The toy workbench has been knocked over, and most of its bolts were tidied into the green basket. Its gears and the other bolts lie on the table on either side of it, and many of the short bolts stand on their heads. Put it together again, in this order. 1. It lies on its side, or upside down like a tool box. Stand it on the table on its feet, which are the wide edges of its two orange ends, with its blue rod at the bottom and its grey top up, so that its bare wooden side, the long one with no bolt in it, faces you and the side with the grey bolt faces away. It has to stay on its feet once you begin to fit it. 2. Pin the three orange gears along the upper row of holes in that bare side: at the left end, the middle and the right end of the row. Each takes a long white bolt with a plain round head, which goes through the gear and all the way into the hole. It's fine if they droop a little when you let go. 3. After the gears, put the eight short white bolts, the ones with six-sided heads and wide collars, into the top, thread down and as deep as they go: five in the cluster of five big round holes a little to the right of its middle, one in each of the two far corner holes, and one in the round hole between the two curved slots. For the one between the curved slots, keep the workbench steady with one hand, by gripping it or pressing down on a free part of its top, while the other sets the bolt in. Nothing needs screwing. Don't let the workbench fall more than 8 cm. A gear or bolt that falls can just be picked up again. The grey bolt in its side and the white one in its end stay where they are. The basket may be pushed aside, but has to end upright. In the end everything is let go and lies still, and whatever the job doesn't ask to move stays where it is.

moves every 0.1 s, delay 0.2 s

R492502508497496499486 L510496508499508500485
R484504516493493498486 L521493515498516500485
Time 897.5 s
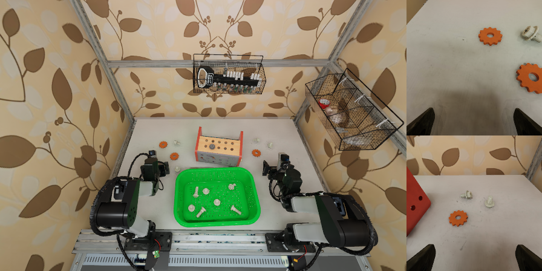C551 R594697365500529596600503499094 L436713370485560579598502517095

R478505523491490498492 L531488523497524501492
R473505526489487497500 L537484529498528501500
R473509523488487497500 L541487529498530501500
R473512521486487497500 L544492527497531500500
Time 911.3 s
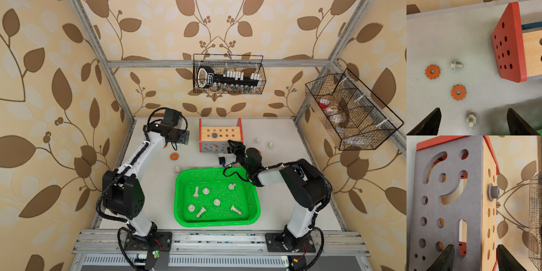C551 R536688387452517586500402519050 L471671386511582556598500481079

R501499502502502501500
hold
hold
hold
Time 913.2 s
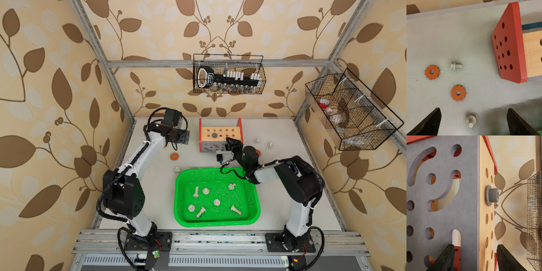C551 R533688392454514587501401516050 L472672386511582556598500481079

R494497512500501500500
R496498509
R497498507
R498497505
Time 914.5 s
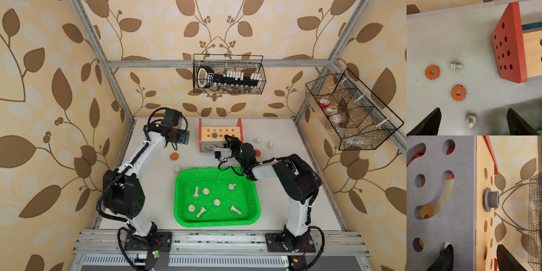C551 R532687396454514588501401516050 L472672386511582556598500481079

hold
R500503499500500501460
R501507498500500501460
R500505498501500501469
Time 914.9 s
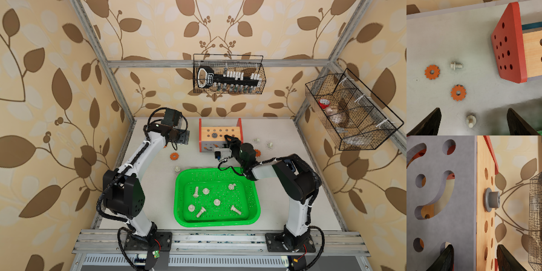C551 R531688396454515588500401517041 L472672386511582556598500481079

R501505497499500502473
R501502497498500502473
R501499496497500502473
R501488495497500502490
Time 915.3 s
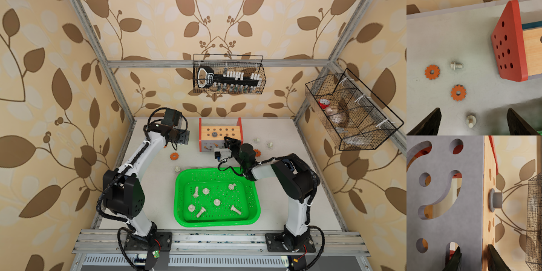C551 R531688396455513588499401514028 L472672386511582556598500481079

R501477494497499502490
R502464492496499502490
R502454491497499503490
R504450491498499503490
R505452491499498503477
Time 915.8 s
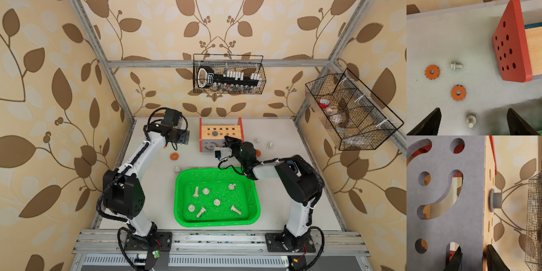C551 R532684395455516588499401517025 L472672386511582556598500481079

R504464493500498503480
R502467496503498503480
R500469498505498503480
R500470498506498503490
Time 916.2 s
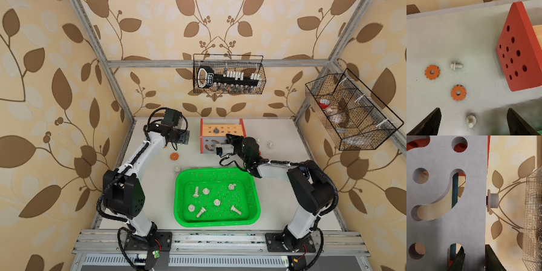C551 R533678394456521587499403523021 L472672386511582556598500481079

R501470498506498503490
R501470498506498503490
R500471498507498503490
R498473499507498503490
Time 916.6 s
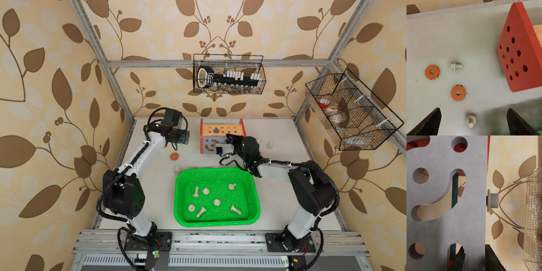C551 R533677393456522587499403524021 L472672386511582556598500481079

R498475501508498503490
R499477502507499503490
R499479502507500503490
R499481503506500503490
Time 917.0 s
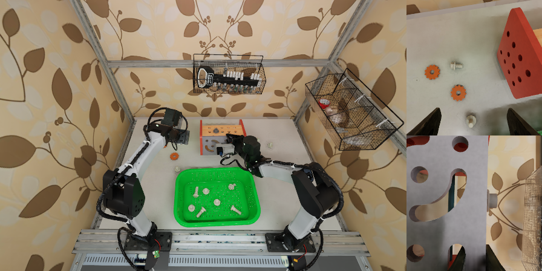C551 R533676392454522586498403524020 L472672386511582556598500481079

R500483503506501503490
R500484503506501503490
R500484503506501503490
R501479502498500503490
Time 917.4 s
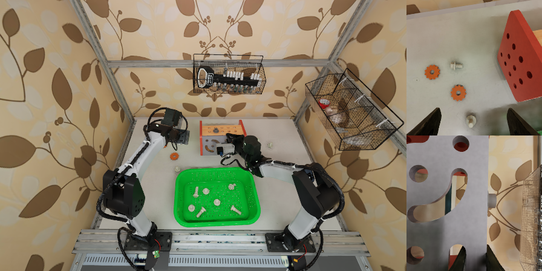C551 R533675392453522586498403524019 L472672386511582556598500481079

R502475500490500503490
R502472498483499503490
R503474495478499503490
R504486492474499502490
